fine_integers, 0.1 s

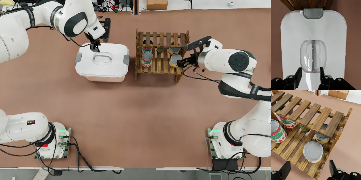R 374 -254 285, 51 25 -82, 45 -90 0, 82. L 456 226 278, 0 0 -100, -100 6 0, 42. Camera -78 6 1063, 33 1 -94, 0 -100 -1
37372,-25353,28495,-27992,-6587,-8808,8224,45594,22618,27784,21483,-22849,-2,4215

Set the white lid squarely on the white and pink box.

37389,-25350,28518,-27990,-6593,-8815,8208,45494,22679,27879,21509,-22887,-7,4190
